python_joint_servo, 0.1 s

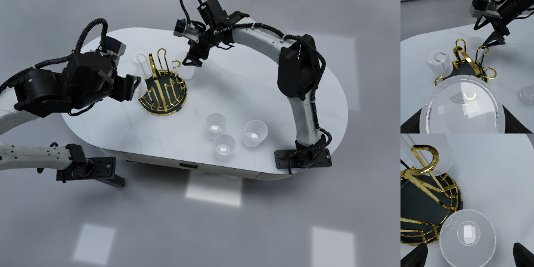R joints 38 127 110 -36 -26 -29, 398 5 132, 15 67 -72, 97 -24 -2, 93. L joints -65 63 72 -54 -28 -25, 196 172 292, 69 -36 -62, -46 -89 0, 70. Camera -196 -29 854, 35 0 -94, -4 -100 -2
right.servo_j([0.665, 2.212, 1.912, -0.633, -0.451, -0.505])
right.gripper.move(0.093)
left.servo_j([-1.126, 1.101, 1.250, -0.936, -0.489, -0.436])
left.gripper.move(0.070)

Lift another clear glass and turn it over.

right.servo_j([0.670, 2.216, 1.891, -0.600, -0.448, -0.498])
right.gripper.move(0.094)
left.servo_j([-1.110, 1.107, 1.235, -0.907, -0.477, -0.420])
left.gripper.move(0.063)
